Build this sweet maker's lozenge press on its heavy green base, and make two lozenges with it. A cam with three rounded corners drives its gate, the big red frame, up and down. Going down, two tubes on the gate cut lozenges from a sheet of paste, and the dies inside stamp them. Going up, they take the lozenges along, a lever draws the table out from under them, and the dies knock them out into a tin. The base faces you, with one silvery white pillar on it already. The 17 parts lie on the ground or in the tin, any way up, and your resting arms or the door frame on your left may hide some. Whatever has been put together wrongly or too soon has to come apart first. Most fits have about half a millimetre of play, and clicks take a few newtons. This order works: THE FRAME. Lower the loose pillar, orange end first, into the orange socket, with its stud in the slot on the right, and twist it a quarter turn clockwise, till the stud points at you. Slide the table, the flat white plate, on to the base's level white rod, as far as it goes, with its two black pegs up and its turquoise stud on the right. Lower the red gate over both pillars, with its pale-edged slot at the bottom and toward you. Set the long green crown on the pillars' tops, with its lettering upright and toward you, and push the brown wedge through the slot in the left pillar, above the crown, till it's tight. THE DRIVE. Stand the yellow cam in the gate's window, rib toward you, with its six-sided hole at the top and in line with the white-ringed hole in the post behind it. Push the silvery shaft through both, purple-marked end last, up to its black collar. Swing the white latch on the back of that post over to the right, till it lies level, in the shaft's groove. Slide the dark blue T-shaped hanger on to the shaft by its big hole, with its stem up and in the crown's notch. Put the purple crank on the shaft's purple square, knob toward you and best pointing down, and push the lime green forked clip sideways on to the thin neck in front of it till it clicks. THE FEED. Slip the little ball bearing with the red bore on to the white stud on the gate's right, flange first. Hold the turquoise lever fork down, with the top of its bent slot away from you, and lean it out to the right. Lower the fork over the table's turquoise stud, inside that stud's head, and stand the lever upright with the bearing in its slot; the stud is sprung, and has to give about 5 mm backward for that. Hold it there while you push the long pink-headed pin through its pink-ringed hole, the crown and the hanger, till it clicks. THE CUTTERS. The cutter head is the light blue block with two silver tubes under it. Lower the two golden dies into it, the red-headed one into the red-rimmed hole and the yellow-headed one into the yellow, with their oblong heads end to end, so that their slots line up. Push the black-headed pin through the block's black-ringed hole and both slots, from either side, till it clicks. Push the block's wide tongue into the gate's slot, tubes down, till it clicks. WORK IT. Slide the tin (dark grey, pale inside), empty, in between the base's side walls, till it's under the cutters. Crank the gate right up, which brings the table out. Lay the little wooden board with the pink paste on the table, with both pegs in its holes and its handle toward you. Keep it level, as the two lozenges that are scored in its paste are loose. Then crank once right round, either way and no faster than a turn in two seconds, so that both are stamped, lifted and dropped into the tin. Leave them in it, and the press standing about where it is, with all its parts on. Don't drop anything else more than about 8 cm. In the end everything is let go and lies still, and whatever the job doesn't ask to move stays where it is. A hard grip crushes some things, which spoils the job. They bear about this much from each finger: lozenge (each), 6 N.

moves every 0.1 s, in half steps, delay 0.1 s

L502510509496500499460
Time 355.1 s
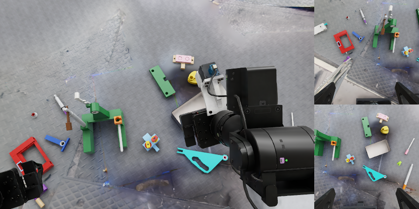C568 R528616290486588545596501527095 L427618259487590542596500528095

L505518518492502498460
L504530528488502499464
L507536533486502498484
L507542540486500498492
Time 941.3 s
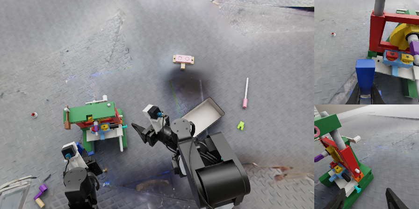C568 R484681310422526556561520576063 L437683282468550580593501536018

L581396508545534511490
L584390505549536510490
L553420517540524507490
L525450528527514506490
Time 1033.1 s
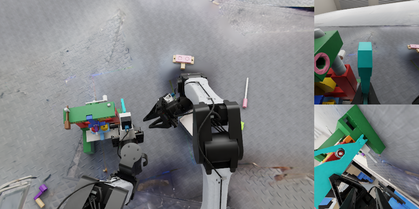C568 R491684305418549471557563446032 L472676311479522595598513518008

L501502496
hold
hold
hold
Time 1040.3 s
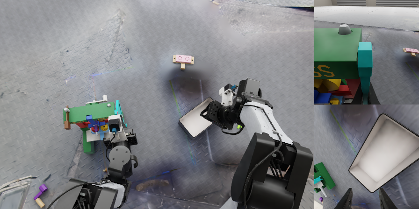C568 R548691314462589525584545469042 L468676310485522596599500515008

R589498544539502465500
R592494549542502462500
R579490543537502467500
R585484545539504465500
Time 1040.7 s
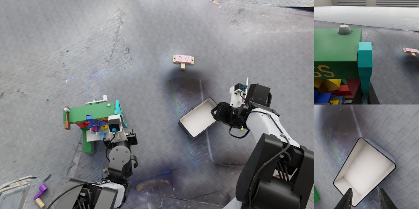C568 R559694318473589538588538473042 L468676310485522596599500515008

R590482551544504463500
R598490549548506457500
R605496549551508454500
R601512548549508454500
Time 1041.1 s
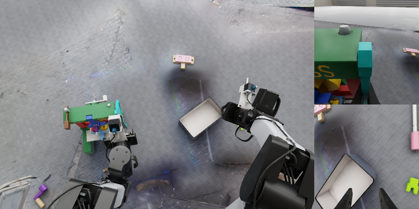C568 R570695322486584552593530476042 L468676310485522596599500515008

R598528544549508454500
R576520538540506462500
R576506540543506460500
R576486549545506459500
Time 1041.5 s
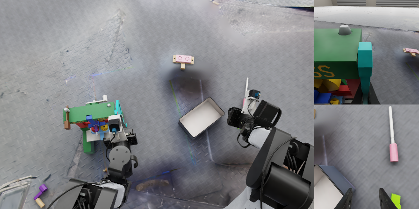C568 R580705324500577564595519477042 L468676310485522596599500515008

R570480545542506462500
R559488534536508469500
R549488524531506471500
R542490520528506475500
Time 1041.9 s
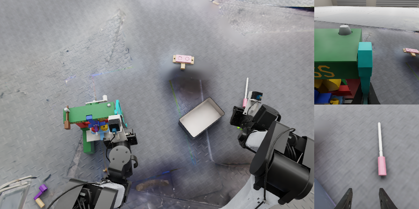C568 R587708328509567574597511478042 L468676310485522596599500515008

R537490515523506477500
R535488514523506479500
R534486512520506481500
R532488511520506483500
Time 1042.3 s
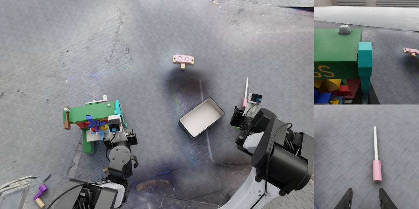C568 R589711329514561578597507477042 L468676310485522596599500515008

R531488509518506482500
R529486508517506484500
R526480510515504485500
R524474509514504487500
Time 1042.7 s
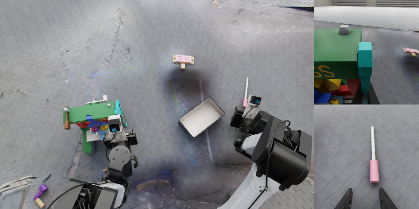C568 R591713330516559579597505477042 L468676310485522596599500515008

R523472509514504487500
R521474508512504489500
R519476507511504491500
R515482504509504492500
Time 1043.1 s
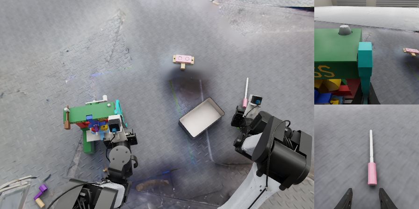C568 R592712330518555581597503476042 L468676310485522596599500515008

R512486503506502493500
R506494502
hold
R499502498
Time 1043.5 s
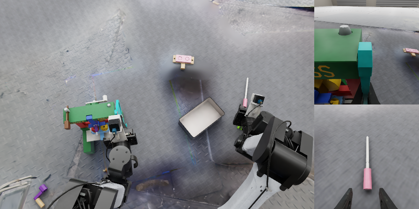C568 R594710331521552583597500475042 L468676310485522596599500515008

R497504497
R499504498
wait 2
R502506509
R505512518499502502500
R511514528
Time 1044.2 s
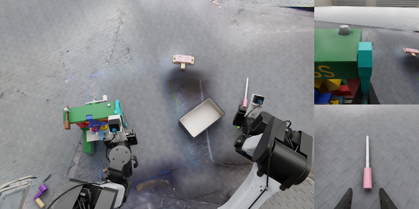C568 R594710331521553582597500475042 L468676310485522596599500515008

R513510535499504502500
R509504527
R505506524
R500510523
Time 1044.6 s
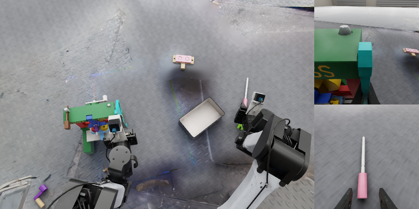C568 R597712334523552582596499474042 L468676310485522596599500515008

R499512525
R497510524
R495510524
R495510524
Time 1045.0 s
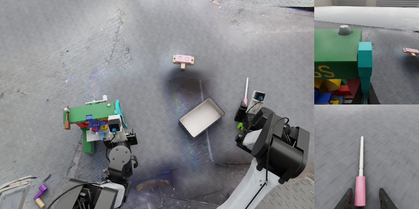C568 R598714336523553582596499473042 L468676310485522596599500515008

R495508519
R495504517
R494500515
R494500513
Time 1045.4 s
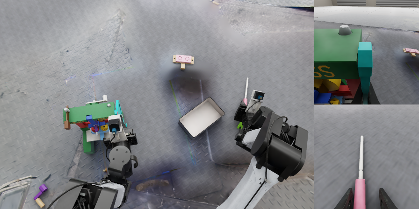C568 R598716337523553581596499473042 L468676310485522596599500515008

R492500512
R492498512
R493500510
R496500505
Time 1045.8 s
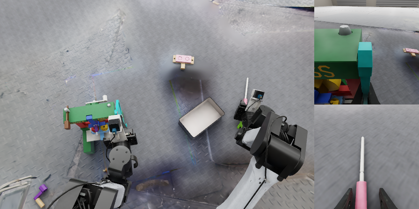C568 R598716338523553582596500473042 L468676310485522596599500515008

hold
hold
hold
hold
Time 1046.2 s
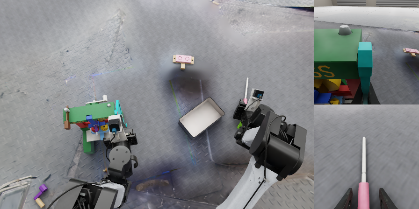C568 R597716339522553582596501473042 L468676310485522596599500515008

R502498501501500498460
R500498500501500498460
R500498500501500498480
R500500500500498500487
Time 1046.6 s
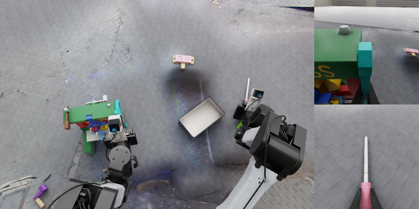C568 R598716339523553581596501473014 L468676310485522596599500515008

R500498500500498500487
R500498500500498500487
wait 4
R498474501
R498450501
R483442495500484500490
R471438492501468498490
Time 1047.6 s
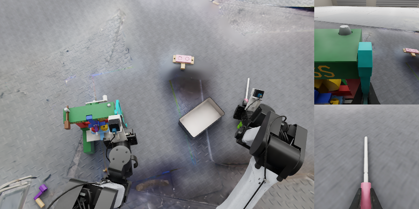C568 R597715339521555581596501474014 L468676310485522596599500515008

R457444490503456497490
R451456484503450497490
R442460477501446498490
R433454479501444498490
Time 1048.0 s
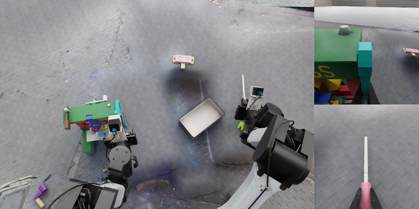C568 R592708338506554584600501492014 L468676310485522596599500515008

R427446479502442499490
R423442478504442499490
R416444472502442499490
R411448468502442501490
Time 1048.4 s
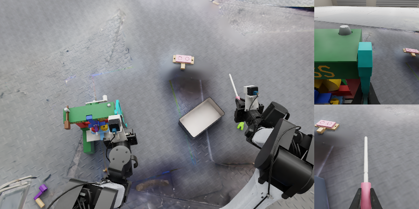C568 R583702336484554583598501519014 L468676310485522596599500515008

R405446467502444501490
R402444466501444502490
R423454472501458502490
R418452474501458502490
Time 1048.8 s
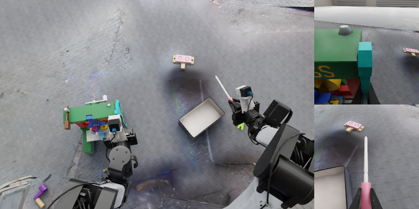C568 R573696332465554577591500542014 L468676310485522596599500515008

R413448475501456502490
R423446480503462503490
R419438479504460501490
R415436476503460503490
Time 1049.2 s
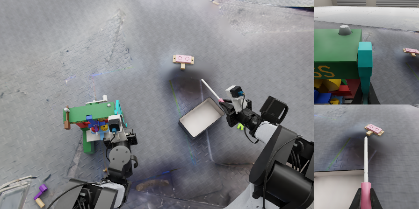C568 R562692329451554568582501557014 L468676310485522596599500515008

R418440474503462503490
R414438473503462505490
R411438470503460505490
R415438471501462504490
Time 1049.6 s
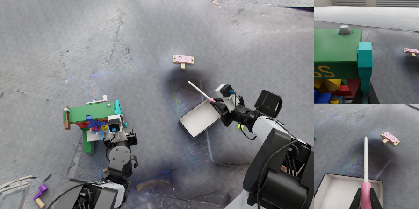C568 R551685327440554559570500571014 L468676310485522596599500515008

R411434468502462507490
R410434466500462506490
R416438466500464506490
R414436465500462506490
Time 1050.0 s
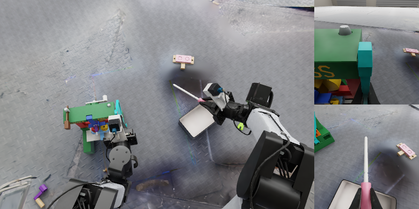C568 R539679325431554547556499583014 L468676310485522596599500515008

R413434463500460508490
R423440463498464508490
R420438459498460508490
R418436454496458507490
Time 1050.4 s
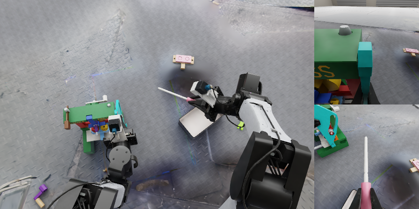C568 R528673323423554534540498592014 L468676310485522596599500515008

R435448459495466509490
R434452456493464509490
R435460452489460509490
R447468460489468509490
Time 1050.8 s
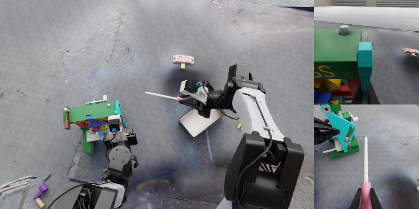C568 R519665321419555521522495597014 L468676310485522596599500515008

R444474455487464509490
R452476451485464508490
R458476459485468508490
R461478456486468506490
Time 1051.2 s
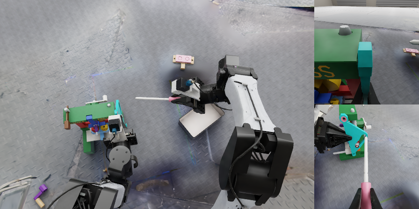C568 R512662320416554507504494600014 L468676310485522596599500515008

R466480453484470506490
R471480456484470506490
R477484458484476504490
R480494459482484503490
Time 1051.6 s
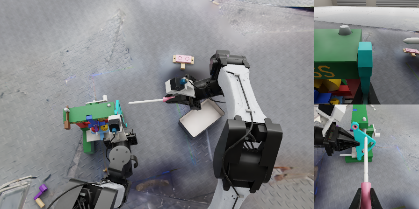C568 R508659318415553495490493599014 L468676310485522596599500515008

R482502460483490501490
R483506466483494501490
R482512470484496499490
R485512471484498499490
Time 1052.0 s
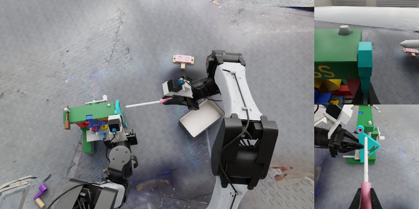C568 R506659317415552491485493599014 L468676310485522596599500515008

R489508474484498499490
R494504477485500500490
R495502476485500500490
R495502476484500499490
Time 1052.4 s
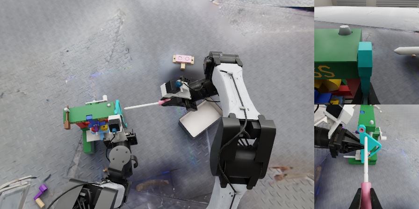C568 R505660316415552490484493598014 L468676310485522596599500515008

R495500476484500499490
R496498478485500500490
R497498480487500501490
R499498487492500500490
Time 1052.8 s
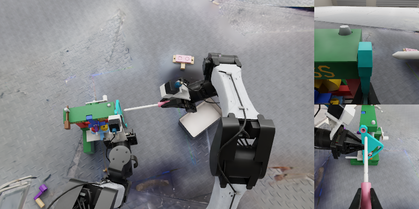C568 R504661314415552488484497599014 L468676310485522596599500515008

R500496494
R501496498
R500498500
hold
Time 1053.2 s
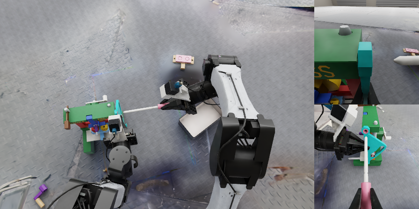C568 R504660313415551486484501599014 L468676310485522596599500515008

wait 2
R496496501
R490496499
R487496501
R487494501
R489492503
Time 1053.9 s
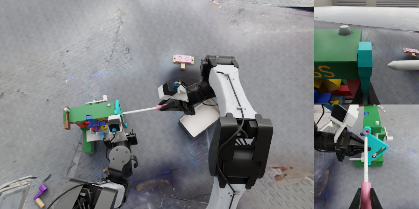C568 R503661312416551484483503599014 L468676310485522596599500515008

R491490504506502502490
R492488506508502502490
R494486507508502502490
R496486507508502502490
